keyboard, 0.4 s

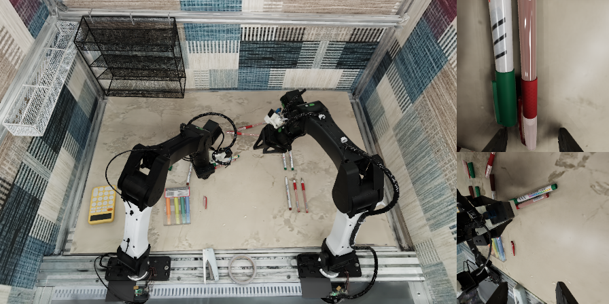R 120 819 498, -61 79 -2, 79 61 0, 42. L -87 962 479, 0 100 -1, 42 -1 -91, 44. Camera 980, 1 86 51, 100 -1 0

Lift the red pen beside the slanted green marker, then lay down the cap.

L> x1
